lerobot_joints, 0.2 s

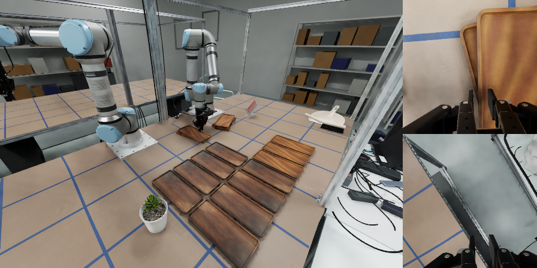R joints -49 -89 88 -89 -89 -19, -286 -799 349, 0 -1 -100, -86 50 -1, 22. L joints -126 -94 -139 -35 92 -32, 229 51 38, 0 0 -100, -4 -100 0, 22. Camera 958 -691 592, -61 62 -50, 72 70 0
{"right_j1.pos": -49.1, "right_j2.pos": -88.8, "right_j3.pos": 88.5, "right_j4.pos": -89.2, "right_j5.pos": -88.6, "right_j6.pos": -18.6, "right_grip.pos": 25, "left_j1.pos": -125.7, "left_j2.pos": -93.8, "left_j3.pos": -139.1, "left_j4.pos": -34.5, "left_j5.pos": 92.4, "left_j6.pos": -32.0, "left_grip.pos": 25}

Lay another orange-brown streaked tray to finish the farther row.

{"right_j1.pos": -49.1, "right_j2.pos": -88.8, "right_j3.pos": 88.5, "right_j4.pos": -89.2, "right_j5.pos": -88.6, "right_j6.pos": -18.6, "right_grip.pos": 25, "left_j1.pos": -125.7, "left_j2.pos": -94.5, "left_j3.pos": -139.3, "left_j4.pos": -33.6, "left_j5.pos": 92.4, "left_j6.pos": -32.0, "left_grip.pos": 0}
